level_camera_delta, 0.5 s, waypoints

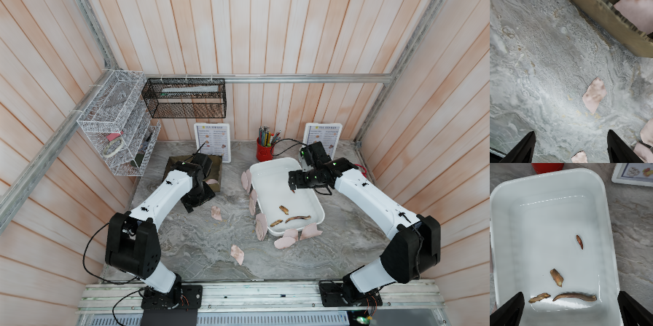R 215 699 469, -12 88 46, 99 7 12, 93. L -180 754 404, -6 99 11, 80 -2 59, 69. Camera 879, -1 78 63, 100 1 0

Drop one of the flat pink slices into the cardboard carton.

R652491449477533497501 L549569521488458490508
